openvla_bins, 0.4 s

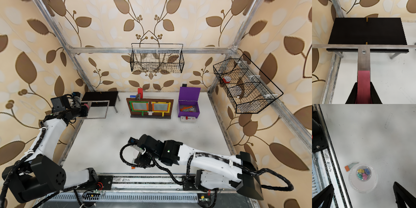R -86 258 610, -59 31 74, 36 -73 59, 92. L -463 31 736, -5 -16 99, 100 -3 5, 14. Camera 801, 0 -63 -78

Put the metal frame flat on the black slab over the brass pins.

128 128 128 128 128 128 239 123 85 148 128 128 127 0
